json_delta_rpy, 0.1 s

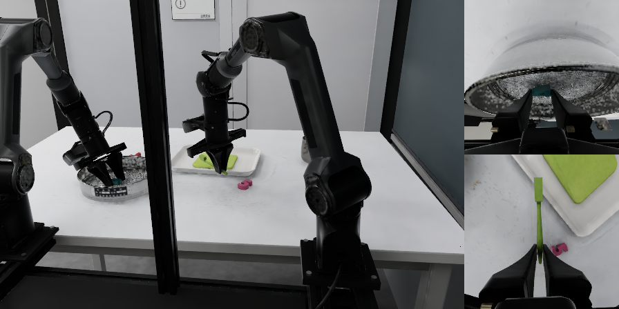R 303 -55 60, 10 -6 -99, 69 -71 12, 9. L 284 225 19, -17 -47 -87, 94 -34 0, 36. Camera -580 -208 442, 92 13 -36, 13 -99 -1

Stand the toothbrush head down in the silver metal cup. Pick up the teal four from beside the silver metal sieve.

{"right": {"position": {"x": 4.4, "y": -5.5, "z": 4.7}, "rotation": {"roll": -1.1, "pitch": -1.0, "yaw": 1.5}, "grip": 0.00}, "left": {"grip": 0.00}}
